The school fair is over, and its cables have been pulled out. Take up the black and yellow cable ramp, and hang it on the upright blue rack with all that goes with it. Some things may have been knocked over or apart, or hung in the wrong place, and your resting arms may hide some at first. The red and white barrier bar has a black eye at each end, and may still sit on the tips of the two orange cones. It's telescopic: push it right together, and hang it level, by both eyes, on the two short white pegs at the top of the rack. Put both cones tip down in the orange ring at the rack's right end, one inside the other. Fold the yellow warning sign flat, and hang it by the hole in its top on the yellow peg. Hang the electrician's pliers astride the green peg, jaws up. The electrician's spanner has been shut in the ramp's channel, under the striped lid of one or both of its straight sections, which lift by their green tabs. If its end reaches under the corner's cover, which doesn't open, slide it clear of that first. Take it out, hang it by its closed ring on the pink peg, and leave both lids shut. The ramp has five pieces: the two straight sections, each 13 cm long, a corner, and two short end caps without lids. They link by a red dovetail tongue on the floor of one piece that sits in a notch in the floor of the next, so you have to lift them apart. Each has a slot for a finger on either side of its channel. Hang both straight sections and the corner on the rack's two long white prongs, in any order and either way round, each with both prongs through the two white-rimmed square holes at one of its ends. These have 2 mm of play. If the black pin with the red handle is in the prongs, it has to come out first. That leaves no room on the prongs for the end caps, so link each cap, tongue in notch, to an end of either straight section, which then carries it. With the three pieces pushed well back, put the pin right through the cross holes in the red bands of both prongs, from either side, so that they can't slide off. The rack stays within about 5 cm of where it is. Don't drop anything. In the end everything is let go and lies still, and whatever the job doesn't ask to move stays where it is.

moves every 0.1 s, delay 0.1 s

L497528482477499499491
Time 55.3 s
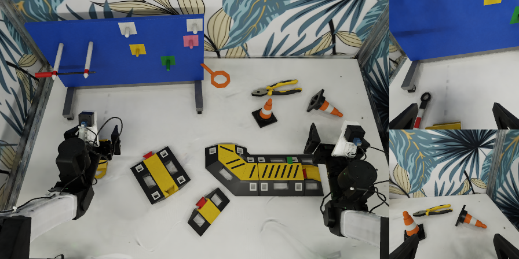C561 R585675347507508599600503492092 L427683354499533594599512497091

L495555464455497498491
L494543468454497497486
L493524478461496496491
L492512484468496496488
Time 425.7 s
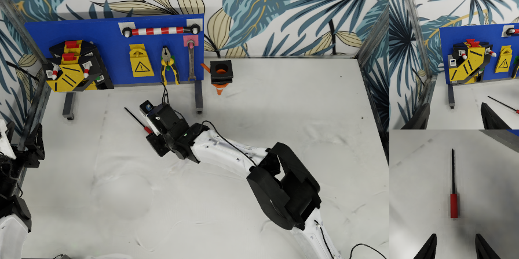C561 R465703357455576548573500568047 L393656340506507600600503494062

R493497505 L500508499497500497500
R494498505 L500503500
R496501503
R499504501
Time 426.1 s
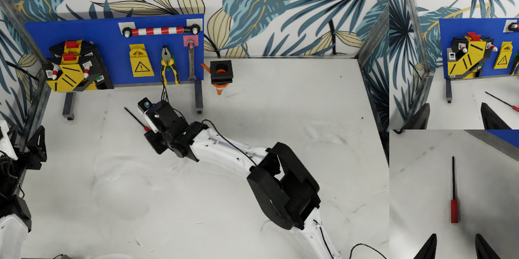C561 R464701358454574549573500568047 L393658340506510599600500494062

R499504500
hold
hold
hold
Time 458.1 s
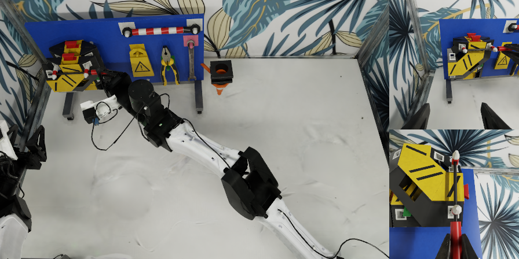C561 R431654380427494568500400491013 L393658340506510599600501494062

R497501500
R497501500
R497500500
R496500500
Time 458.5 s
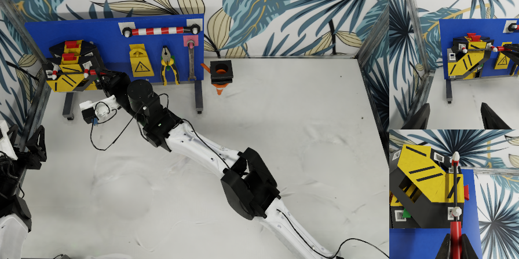C561 R431654380427493568500400491013 L393658340506510599600501494062

R497500500
hold
hold
hold
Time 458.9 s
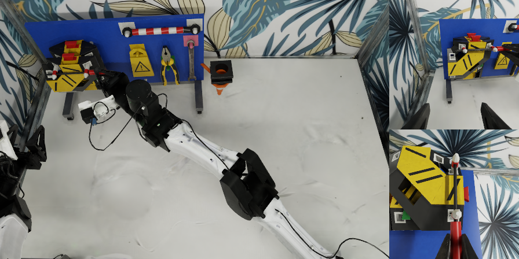C561 R430654380427493568500400491013 L393658340506510599600501494062

R499500500501499500540
R500500500501499500540
R500500500500500500538
R503501503500501500510
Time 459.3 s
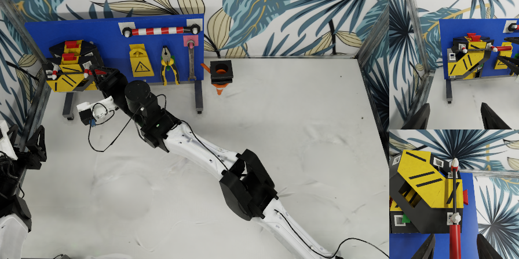C561 R429654378426493567500400490055 L393658340506510599600501494062

R505501506500501500506
R505501506
R505501505
R503501503
R503500503
R503500503
R502501502
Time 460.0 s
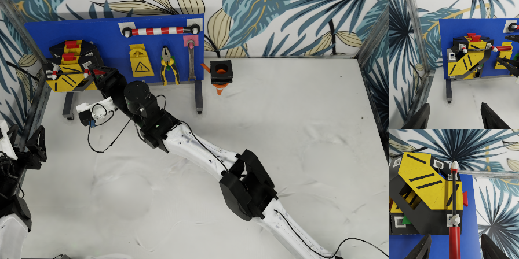C561 R429654379426493567500400490060 L393658340506510599600501494062

hold
hold
hold
hold
hold
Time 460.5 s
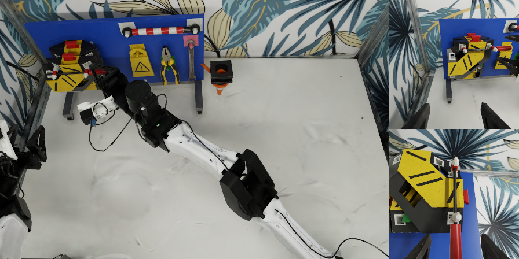C561 R429655379426493567500400490060 L393658340506510599600501494062

hold
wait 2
R501497499
R502496498501500501500
R503495498
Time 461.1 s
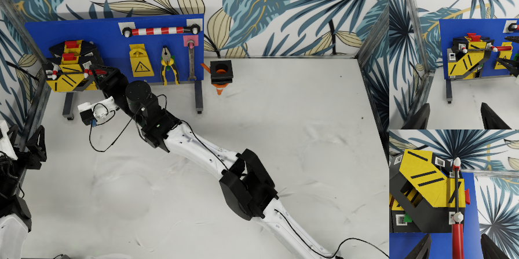C561 R429656379426494567500400491061 L393658340506510599600501494062

R504490497
R505482496502500503500
R506476496503500504500
R507474495502501503500
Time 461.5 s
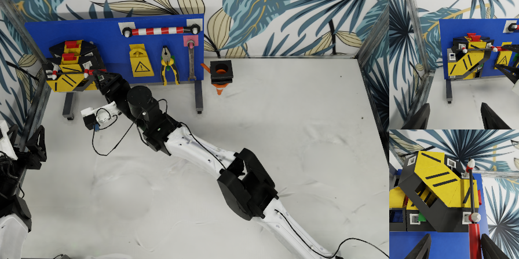C561 R430661379426495567499400491061 L393658340506510599600501494062

R507474495502501503500
R507474495502501503500
R508473496502501503500
R508473496502501503500
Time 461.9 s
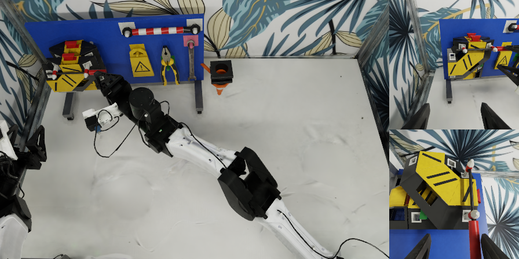C561 R431661378426495567499400491061 L393658340506510599600501494062

R508473496502501503500
R508472495502501503500
R509468495503501504500
R511460494505501506500
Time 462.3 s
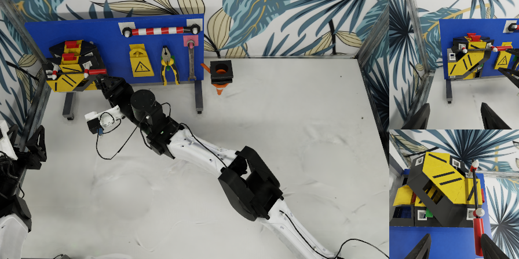C561 R432663377426498567497400493061 L393658340506510599600501494062

R512453494507501509500
R516454488507501509500
R520457483506501508500
R525461478505501507500
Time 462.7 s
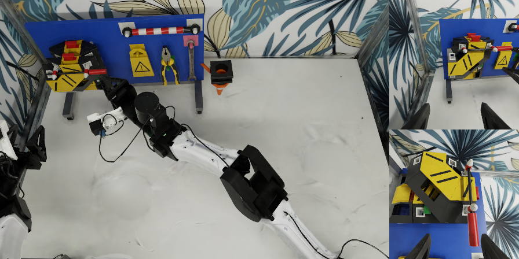C561 R435662374426495567499400491061 L393658340506510599600501494062

R528459477506501508500
R531460474506501508500
R530463474506501508500
R527465476505501507500
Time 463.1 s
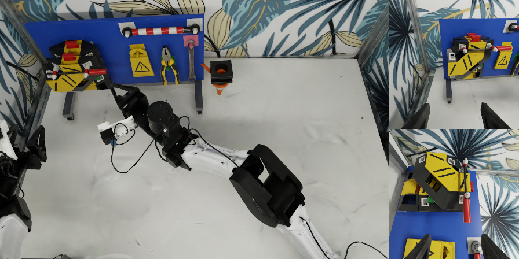C561 R444661366426495567499400491061 L393658340506510599600501494062

R517465484505501507500
R513470487504501506500
R511475488503501504500
R512482487501501502500
